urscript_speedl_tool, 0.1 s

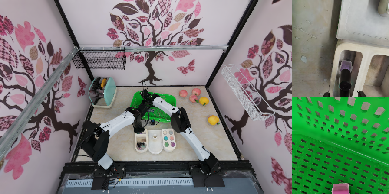R 8 862 633, -9 88 46, 98 -1 19, 17. L -48 802 371, 13 99 8, 19 5 -98, 30. Camera 887, -1 76 64, 100 1 0

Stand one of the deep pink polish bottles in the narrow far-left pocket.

speedl(in_tool([0.062, -0.021, -0.292, 0.38, -0.01, 0.60]), a=5) # right
rq_move(252) # right
speedl(in_tool([-0.006, 0.002, -0.181, 0.65, 0.28, 1.20]), a=5) # left
rq_move(173) # left
